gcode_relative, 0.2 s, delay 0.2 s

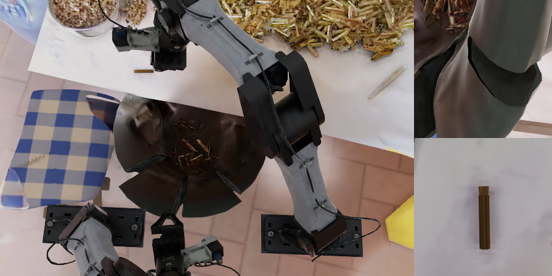R 359 111 58, -3 38 -93, 100 6 -1, 35. L 0 76 -71, 70 10 -71, -70 -7 -71, 91. Camera -1 -9 854, 23 1 -97, 4 -100 0

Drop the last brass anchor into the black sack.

T1 G91 G1 X0.3 Y5.5 Z-6.7 A0.0 B0.0 C0.0 S35.8
T2 G91 G1 X0.0 Y0.0 Z0.0 A0.0 B0.0 C0.0 S92.1
